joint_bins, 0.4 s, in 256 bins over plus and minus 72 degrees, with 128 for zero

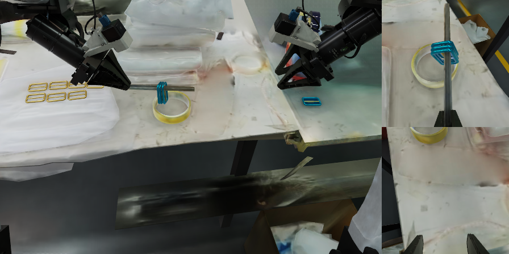R joints -13 125 101 -72 -40 -100, 411 -216 93, 7 64 -76, 100 -9 1, 45. L joints 2 131 102 -77 51 110, 391 116 81, -15 -79 -60, -98 18 1, 7. Camera -74 -12 484, 66 -2 -75, 0 -100 3

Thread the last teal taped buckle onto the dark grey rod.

130 139 149 124 169 128 128 128 128 128 128 128 128 0
